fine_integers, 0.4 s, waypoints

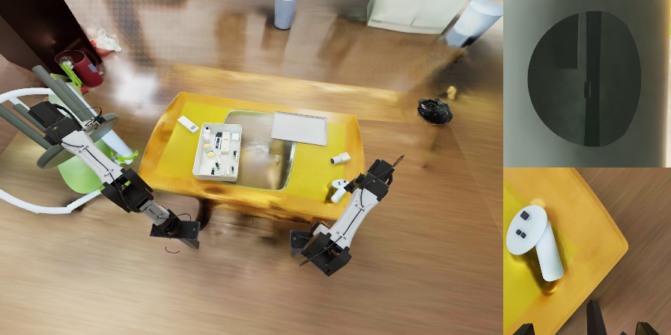R 154 -448 636, 25 -34 -91, -79 -62 1, 64. L 230 649 770, 38 57 -72, -41 -59 -69, 30. Camera -198 -32 1433, 48 2 -88, 8 -100 2
15407,-44795,63589,25954,-12595,5634,6391,23016,64930,76971,-22898,7088,-2721,3026

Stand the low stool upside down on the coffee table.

15410,-44809,63595,25950,-12573,5649,6486,36810,55265,80839,-19503,10502,-5516,0
